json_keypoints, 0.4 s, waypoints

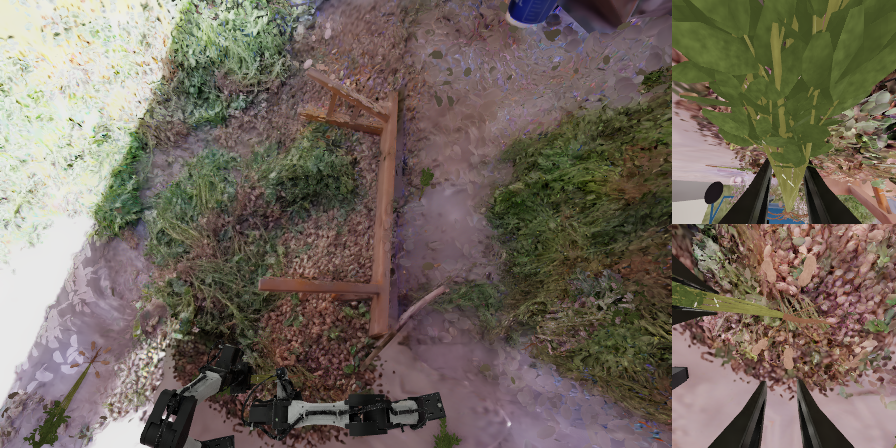R 115 54 177, 27 2 -96, 7 -100 0, 31. L 204 187 78, -8 -41 -91, 99 -15 -2, 32. Camera 70 -101 1520, 44 -8 -89, -18 -98 0
{"right": {"points": [83.1, 52.5, 292.7, 113.4, 80.0, 177.0, 116.8, 28.9, 177.1]}, "left": {"points": [214.0, 236.2, 187.1, 229.8, 182.9, 77.7, 178.9, 190.6, 78.7]}}

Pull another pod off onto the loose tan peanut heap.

{"right": {"points": [83.1, 49.5, 290.7, 112.8, 74.1, 174.2, 116.2, 22.4, 175.6]}, "left": {"points": [213.9, 236.2, 187.1, 214.2, 185.3, 78.0, 194.2, 188.4, 78.4]}}
